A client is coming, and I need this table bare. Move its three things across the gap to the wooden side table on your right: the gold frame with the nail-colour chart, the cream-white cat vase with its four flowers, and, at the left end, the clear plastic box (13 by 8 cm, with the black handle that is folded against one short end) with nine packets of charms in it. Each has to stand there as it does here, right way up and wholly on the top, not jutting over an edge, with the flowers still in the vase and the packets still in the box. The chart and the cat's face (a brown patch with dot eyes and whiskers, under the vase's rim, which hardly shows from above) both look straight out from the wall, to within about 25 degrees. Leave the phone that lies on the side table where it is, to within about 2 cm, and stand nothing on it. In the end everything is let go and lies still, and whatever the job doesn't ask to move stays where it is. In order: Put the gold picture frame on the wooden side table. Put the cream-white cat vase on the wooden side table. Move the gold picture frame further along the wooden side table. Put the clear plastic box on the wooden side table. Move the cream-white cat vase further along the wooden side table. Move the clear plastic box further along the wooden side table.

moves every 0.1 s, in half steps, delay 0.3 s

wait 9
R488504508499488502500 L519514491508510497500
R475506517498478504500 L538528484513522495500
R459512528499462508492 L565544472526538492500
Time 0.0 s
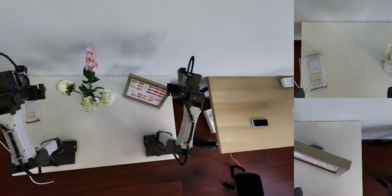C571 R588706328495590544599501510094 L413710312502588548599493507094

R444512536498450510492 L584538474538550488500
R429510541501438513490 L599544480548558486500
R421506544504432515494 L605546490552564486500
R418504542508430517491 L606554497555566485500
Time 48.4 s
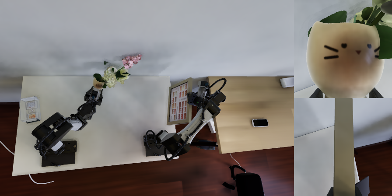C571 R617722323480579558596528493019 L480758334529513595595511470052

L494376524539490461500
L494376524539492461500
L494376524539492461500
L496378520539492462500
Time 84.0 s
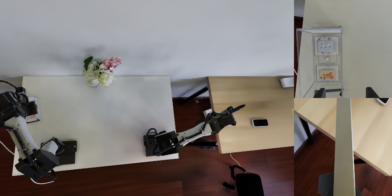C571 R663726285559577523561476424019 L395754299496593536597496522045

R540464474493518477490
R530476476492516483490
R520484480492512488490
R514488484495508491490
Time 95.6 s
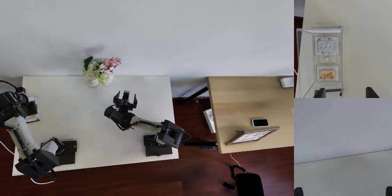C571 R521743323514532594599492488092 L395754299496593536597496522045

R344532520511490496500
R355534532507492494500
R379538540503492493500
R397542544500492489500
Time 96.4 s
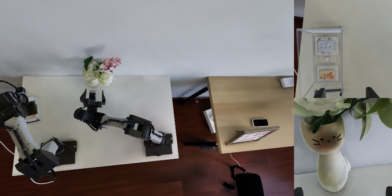C571 R474746327498520598600502501092 L395754299496593536597496522045

R485552504495494487500
R488552503495496487500
R488554503495496487500
R490554502493496486500
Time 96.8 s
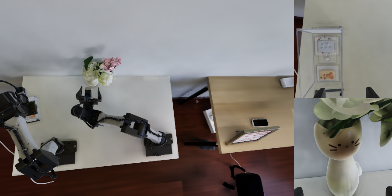C571 R469746330496520598600502503092 L395754299496593536597496522045

R492550503495498487500
R495532502495498491500
R497514501498500495500
hold
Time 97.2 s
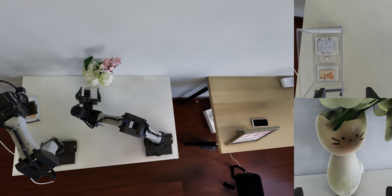C571 R468750331496521598600500504092 L395754299496593536597496522045

hold
R504504500
R504504500
R503502499
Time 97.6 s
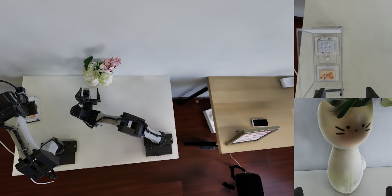C571 R467752331495522597600498505092 L395754299496593536597496522045

hold
hold
hold
hold
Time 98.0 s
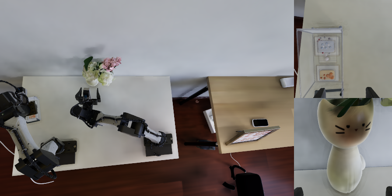C571 R467753331496522597600497505092 L395754299496593536597496522045

R501500518503502499500
R501498538504506500500
R499496556508508501500 L497524503
R497486566512508503500 L494550508
R495480566511506505500 L492582512
R492476562511504505500 L491602516
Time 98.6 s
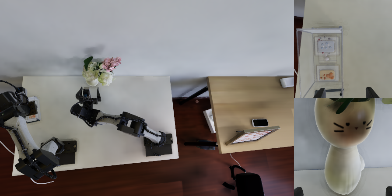C571 R468754334498522597600494504092 L395754299496593536597496522045

R491476559510504507500 L489588519
R490480557508502508500 L487570525505500504500
R490484548506500507500 L489546524506500505500
R488486541504498506500 L494536519506500505500
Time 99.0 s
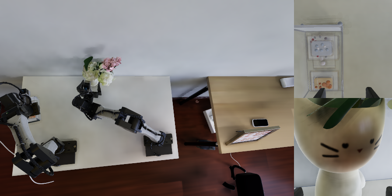C571 R469754344504518598600493498092 L394766300498594534597494523045

R489488530504496506500 L499524513
R488488523504496506500 L502518505
R487490514502496505500 L505512502
R487490510502496505500 L509512500
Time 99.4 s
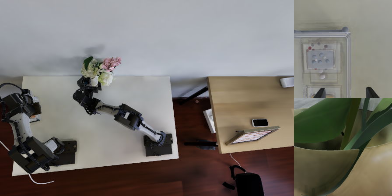C571 R469754352507517598600494494092 L392773302496593536597496523045

R489490506502496505500 L511514496
R489492504503496503500 L511514494
R490494502503496503495 L511512496
R490492502503496503495 L508508497
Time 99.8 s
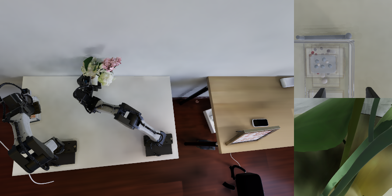C571 R469753354507516598600494494092 L391773303494592538597497523045

R492492503502496505491 L504504500
R493492501502496505491
R495494502500498504491
R497496501501498503492
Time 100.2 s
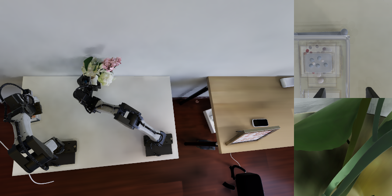C571 R468753354506516599600494495087 L392775303495593537597496523045

R500496500499500502495
hold
hold
hold
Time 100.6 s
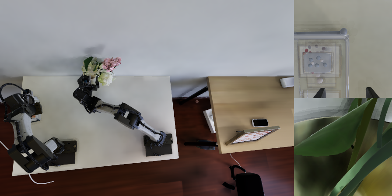C571 R467752354504516599600496496075 L392775303495593537597496523045

hold
R503500499500500500495 L500500500500500500460
R502500501500500500495 L500500500500500500460
R502498501500500500491 L500500500500500500475
R503500499500500500491
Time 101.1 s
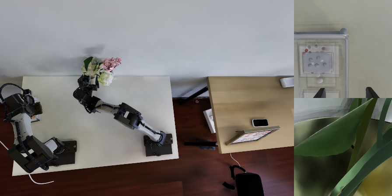C571 R467753354504516599600496496074 L392775303495593537597496523035

R501500498500500500491
R501500498500500500491
R501500498501500498491
R501500498501500498491
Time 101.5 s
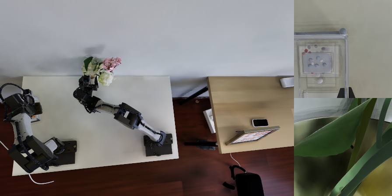C571 R467753355504516599600496496062 L392775303495593537597496523003

R501500498501500498491
R503498499501502498491
R503498499501502498495
R503498499501502498495
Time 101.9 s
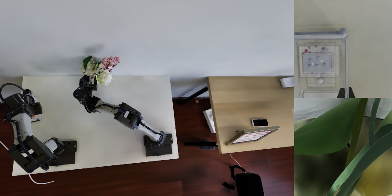C571 R467753355504516599600497497054 L392775303495593537597496523003

R503498499501502498495 L500490500
R503498499501502498506 L500482500
R503494497 L500468500
R503488497 L500456500
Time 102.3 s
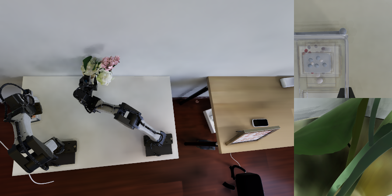C571 R467753355504516599600497497054 L392775303495593537597496523003

R502484495 L500456500
R503478493 L497460503
R504472491 L495464506
R507466490 L494464508505500504498
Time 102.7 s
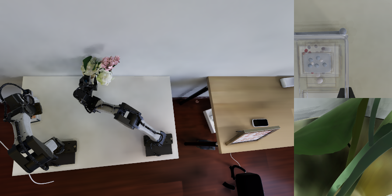C571 R467753355504516599600497497054 L393774302497594535597495523003

R507462490 L491464511506500505498
R508458488 L490464513506500505498
R508458488 L491470511506500505498
R508460488 L496482505
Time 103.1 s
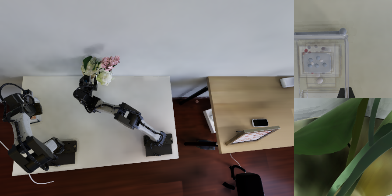C571 R467753355504516599600497497054 L394773301498594533597494523003

R508460488 L500496500
R508460488 L501500498
R508460488
R508458488
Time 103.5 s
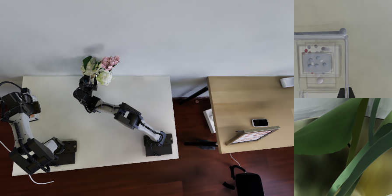C571 R467753355504516599600497497054 L392769303495593536597496523003

R507460490
R504462495
R502464501505502509500
R501464503506502511500
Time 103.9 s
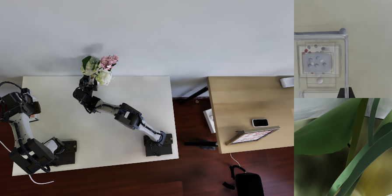C571 R468752354505517598600493497054 L393769303496593536597496523003

R498466504505502513500
R498466504507502514500
R498472504506502511500
R498478504506502511500
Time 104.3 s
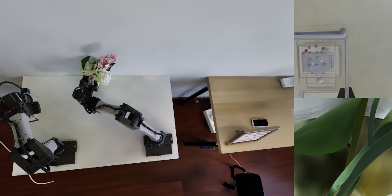C571 R468752353505518598599490497054 L393769303496593536597496523003

R497484503504500511500
R495488502503500508500
R497492503502500505500
R497492503
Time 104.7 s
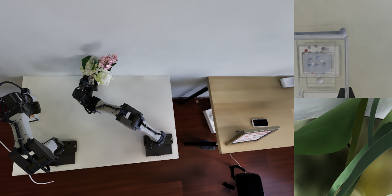C571 R468749353506517598600492496054 L393769303496593536597496523003

R497494503
R497494503
R497494503
R497496503
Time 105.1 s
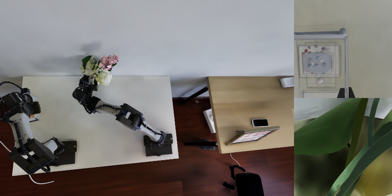C571 R468749353506516599600494495054 L393769303496593536597496523003

R497496503
hold
hold
R500504500
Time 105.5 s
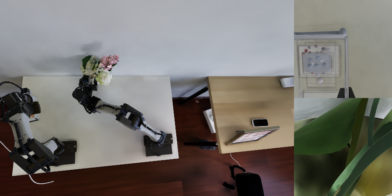C571 R468748353505516599600494495054 L393769303496593536597496523003

R500504500
R500506500
R500504500
R500504500
R509500484
R517496471
R539490456
R558486443500498500500
R580482448
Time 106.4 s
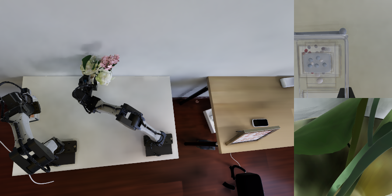C571 R468747353505516599600495495054 L393769303496593536597496523003

R593482458501498503500
R606486473
R610492479502496501500
R618498487500494500500
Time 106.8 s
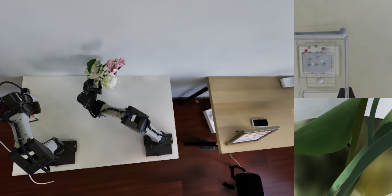C571 R477744346504516599600495497054 L393769303496593536597496523003

R620504490499492497500
R620508492498488495500
R614510490498484495500
R609514487498482495500
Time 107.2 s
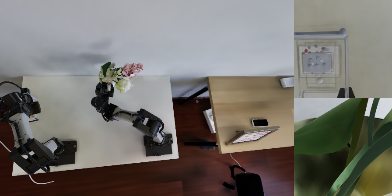C571 R496739341505515599600498496054 L392769303496593536597496523003

R607518486498482495500
R603522485498480495500
R602524482498480495500
R594526481498478495500
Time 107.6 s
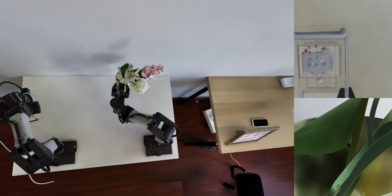C571 R518736340505515599600498496054 L392769303496593536597496523003

R583528480498478495500
R563530482498478495500
R545530483496476494500
R512528488496476494500
